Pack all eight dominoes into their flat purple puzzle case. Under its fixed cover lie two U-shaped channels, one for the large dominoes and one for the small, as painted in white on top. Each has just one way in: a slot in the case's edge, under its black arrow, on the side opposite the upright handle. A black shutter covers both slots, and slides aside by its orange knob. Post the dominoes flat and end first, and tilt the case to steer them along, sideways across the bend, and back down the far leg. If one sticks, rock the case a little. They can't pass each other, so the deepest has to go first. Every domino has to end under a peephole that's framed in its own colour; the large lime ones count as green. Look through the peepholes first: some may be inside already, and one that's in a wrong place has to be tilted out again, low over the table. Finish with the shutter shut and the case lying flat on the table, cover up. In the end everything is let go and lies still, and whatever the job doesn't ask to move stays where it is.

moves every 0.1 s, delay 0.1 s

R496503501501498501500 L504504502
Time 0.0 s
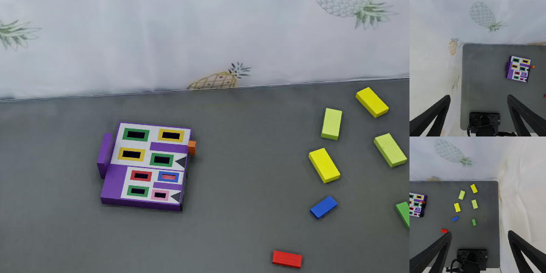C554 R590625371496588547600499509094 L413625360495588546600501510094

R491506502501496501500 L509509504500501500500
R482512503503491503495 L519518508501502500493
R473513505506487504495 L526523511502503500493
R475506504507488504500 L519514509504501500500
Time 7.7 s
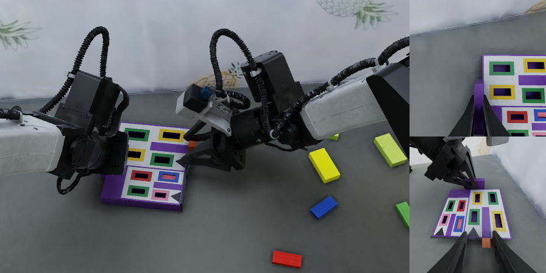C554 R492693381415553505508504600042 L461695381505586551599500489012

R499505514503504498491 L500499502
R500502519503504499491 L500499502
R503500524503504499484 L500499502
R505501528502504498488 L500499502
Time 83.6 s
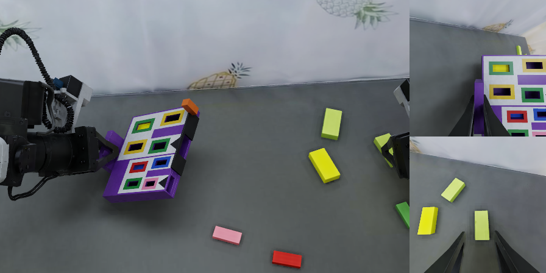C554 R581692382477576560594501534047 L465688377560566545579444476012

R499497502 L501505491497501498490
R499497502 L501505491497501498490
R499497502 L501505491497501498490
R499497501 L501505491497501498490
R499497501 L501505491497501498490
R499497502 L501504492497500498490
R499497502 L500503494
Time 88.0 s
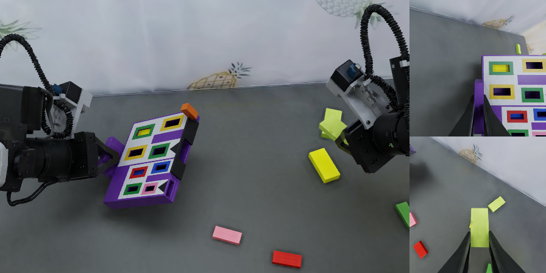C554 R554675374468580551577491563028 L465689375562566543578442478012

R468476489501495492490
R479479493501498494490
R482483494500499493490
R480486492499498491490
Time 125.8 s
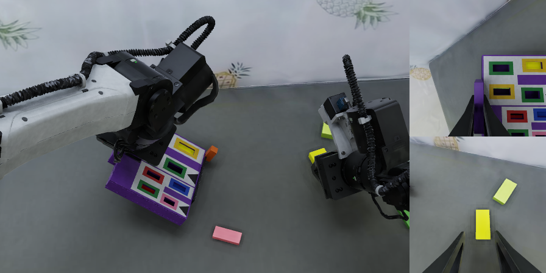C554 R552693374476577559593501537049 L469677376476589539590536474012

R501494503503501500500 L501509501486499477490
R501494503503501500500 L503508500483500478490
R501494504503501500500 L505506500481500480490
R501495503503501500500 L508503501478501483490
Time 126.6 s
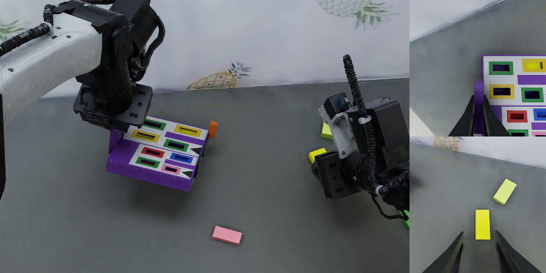C554 R552693374476577560593501536049 L468680383498599511597504477012

R505515504 L502500482474501493490
R504515504 L502499481476501493490
R502511505503500500500 L502499479478502493490
R500506507504500501494 L502499479481502494490
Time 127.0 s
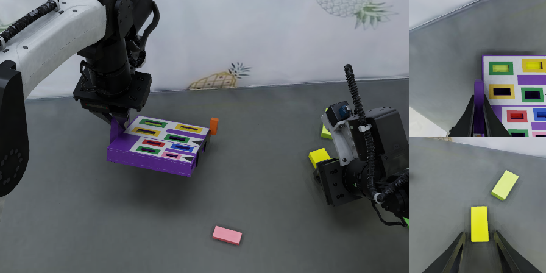C554 R554699374478578559594501535048 L468680385501600495598498478012

R499504506504500501494 L501499479483502494490
R500501505504499500460 L502500479487501493490
R499500503503499500460 L502501480491501492490
R500499502503499500473 L501504480495500488490
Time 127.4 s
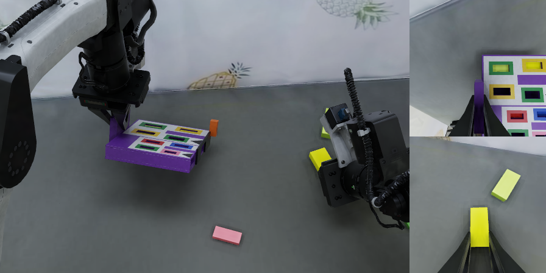C554 R553700375477576560594501535028 L468679384503600490598495478012

R500500502502499500473 L501506480499499485490
R500500501502499499473 L501502482505498480490
L505493490512497476490
R500493502 L507493493516497474490
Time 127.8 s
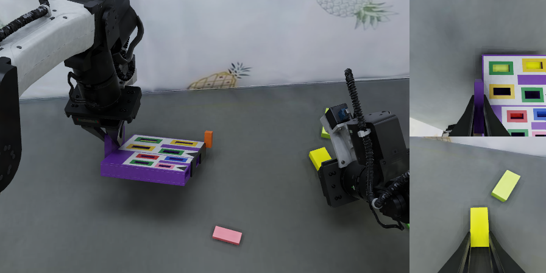C554 R553700375477576561594501535028 L464685378512599494598487483012

R500488502 L510495497518498472490
R500474501 L512497499519498471490
R499460501 L514496502520498470490
R493449502502496498490 L515494505520499472490
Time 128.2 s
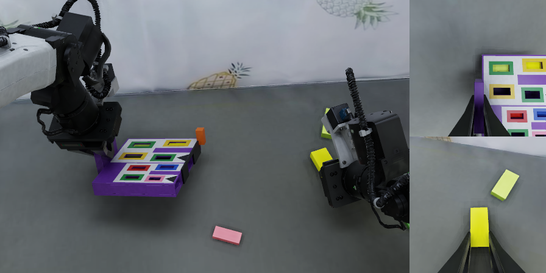C554 R553696375477576561594501535028 L462688375526596507596475486012

R488448499500494496490 L517491507519499473490
R488458492497492494490 L517489507518500475490
R482467484495488491490 L516488506518500475490
R479470481496485488490 L515487505517500475490
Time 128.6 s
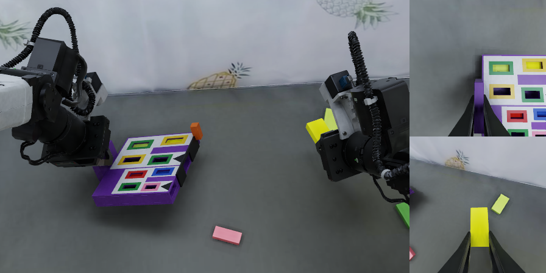C554 R548681376473574561592500540028 L462691374539590521592464486012

R479473483497485488490 L515485505516500477490
R477473484499484487490 L515484506516500477490
R475475484499483486490 L515484506517500477490
R482482487500487488490 L514482506515501480490
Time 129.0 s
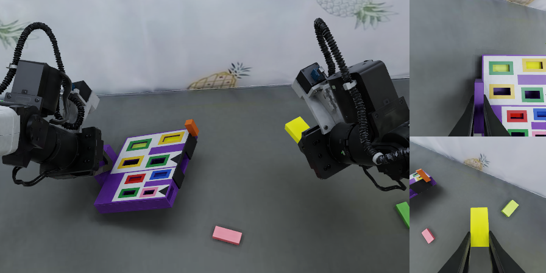C554 R538673371469578554583494556027 L462693374547583531588455486012

R481485488499486487490 L514480506514502481490
R479488487499484484490 L514479506514502482490
R482490490499487487490 L513479504513503484490
R479486489500485487490 L513479502512504485490
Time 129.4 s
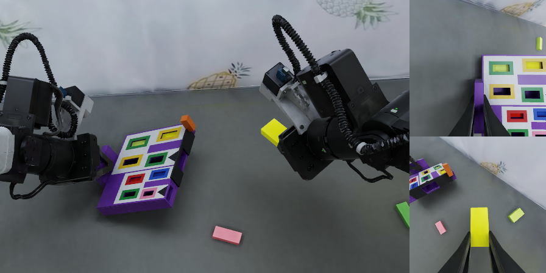C554 R529668368467581548572489568027 L462694374551577537586450485012

R479485488500484486490 L513478503511504486490
R470483486500481485490 L512478502510504486490
R468483487501481485490 L512478502509504487490
R482490490501487487490 L512478502509505488490
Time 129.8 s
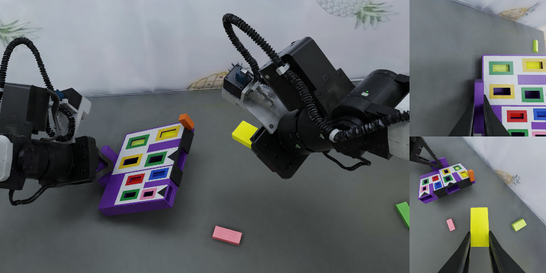C554 R518663364466584542558483580027 L462694375553575540584449485012

R486496493500491489490 L513478501509505488490
R489499496500494490490 L512479500508505489490
R485497498501495492490 L512479500508505489490
R489496498502496493490 L512479500508505489490
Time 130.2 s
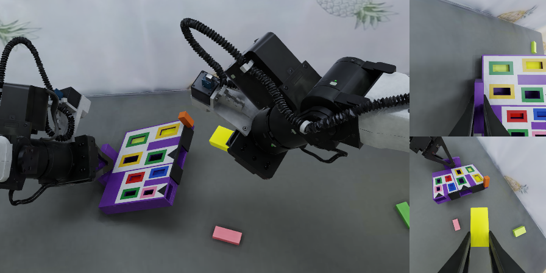C554 R511663363468586539550481584027 L462694375553574541584448485012

R492496499502498495490 L512480499508505489490
R493497500502499495490 L512480499508505489490
R493497501502499496490 L512480499508505489490
R493498501502499496490 L512479500508505489490
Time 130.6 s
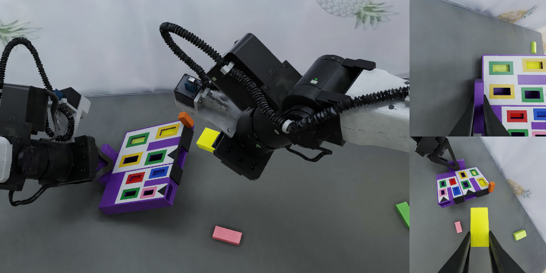C554 R508664362468587538548480585027 L462694375553574541584448485012

R494497501502500496490 L512479500508505489490
R492496502502500497490 L512479500508506489490
R492496502502501497490 L512479500508506489490
R495496501502501497490 L512479500508506489490
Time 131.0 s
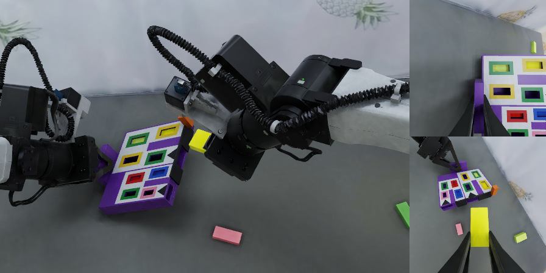C554 R505664363468587538547480586027 L462694375553574541584448485012

R497496501502501497490 L512479500508505490490
R499495501502501497490 L511479500508505490490
R500495501502501498490 L511481500507505490490
R501496501501501498490 L511484500506505491490
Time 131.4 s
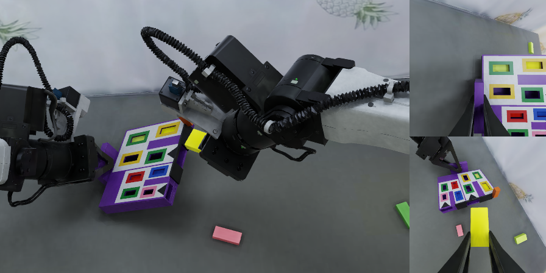C554 R505664363468587538547479586028 L462692375555572542583447483012

R501496500501501497490 L510486500505505491490
R501496500501501497490 L510486499505505491490
R501496500501501498490 L511486499505505492490
R501496500501501498490 L511486499505505492490
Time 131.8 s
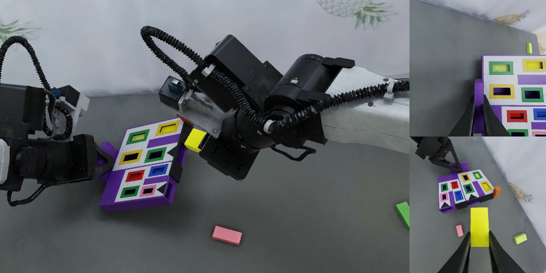C554 R505664363468587538547479586028 L462692375555572542583447483012

R501497500501501497490 L511486499505505492490
R501497500501501497490 L511486499505505492490
R501497500501501497490 L511486499505505492490
R501496500501501497490 L511486499505505492490
R501496500501501498490 L510487499505505492490
R501497500 L508490499504504494490
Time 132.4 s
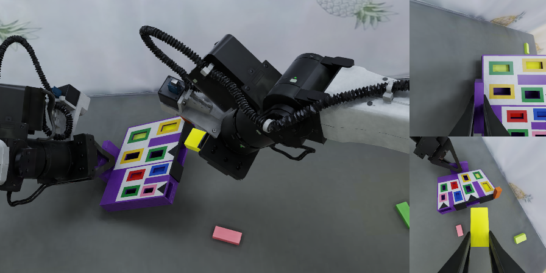C554 R504663363469587539547479586028 L463690375558569543581444480012

R502498500 L505493500502503496490
R502498500 L503496500501502497490
R502498500 L503497499501501497490
R502498500 L502497499
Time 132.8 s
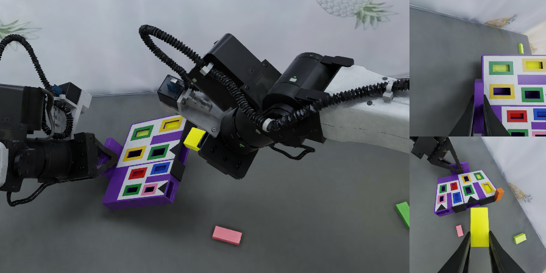C554 R504663363469587539547479586028 L464689375560568543579443478012

R502498500 L502497499
R501498500 L502497500
L502497500
L502497500
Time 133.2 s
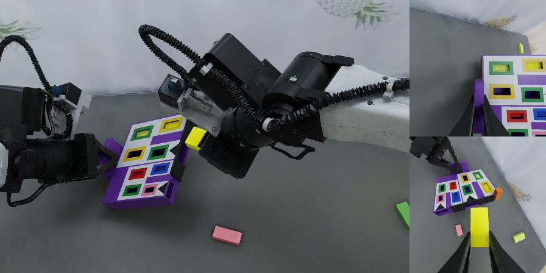C554 R505663363470587539547478585028 L464690375560567543579443478012

L502497500
L502497500
L502497499
L502497499
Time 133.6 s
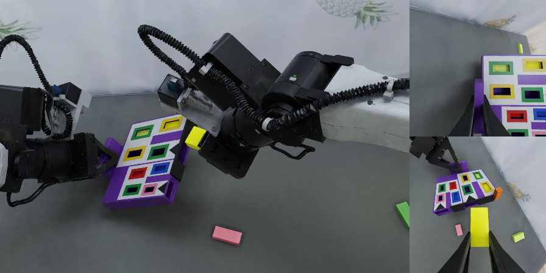C554 R505663363470587539547478585028 L464689375561567543579443478012

L502498499
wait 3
R496502501
R491504502500499499490
R491509502499499498490
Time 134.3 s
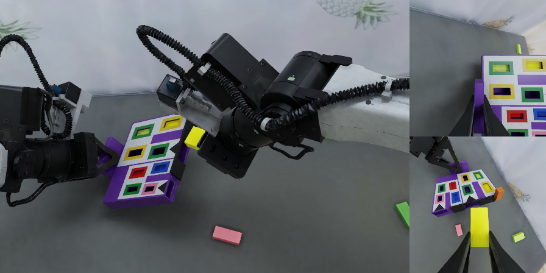C554 R504663363471587539547477585028 L465689375561566543578442478012

R494512501498499497490
R499514501498500497490
R500514501498500497490
R500514501498500497490
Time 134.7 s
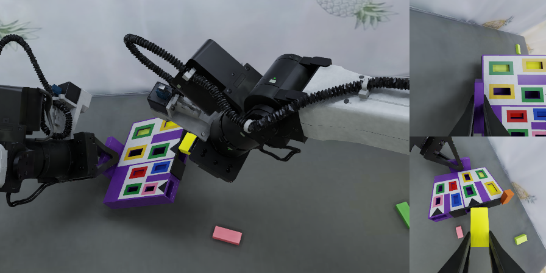C554 R503668363474589537546477586028 L465689375562566543578442478012

R499516501497500496490
R497516497498501497490
R495513492498501497490
R495510487498502497490 L502498501
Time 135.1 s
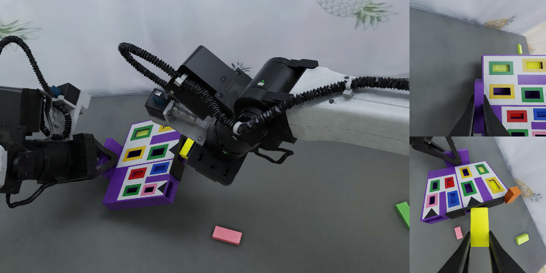C554 R502671363477590537546476586028 L464689375561567543579442478012

R494509483498503496490 L502498501
R495508485495503492490 L501498501
R497506488492504488490 L501498501
R496505489487502484490 L501498501
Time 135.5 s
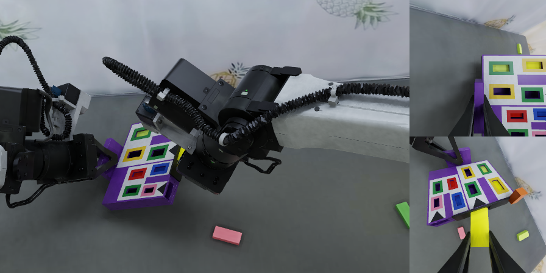C554 R500671361485591538548473583028 L464689375561566543579442478012

R495505489484501482490 L502498501
R496506492483494487490 L502498501
R499506494482487493490 L502498501
R499506496482484498490 L502498501
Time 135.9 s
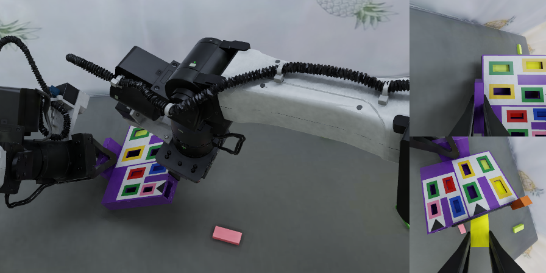C554 R498670363499595530545474585028 L464689375561566543578442478012

R497507498482482500490 L502498501
R497508497486485501490 L501499501
R497508498488487502490 L501499501
R497508499490489502490 L501499501
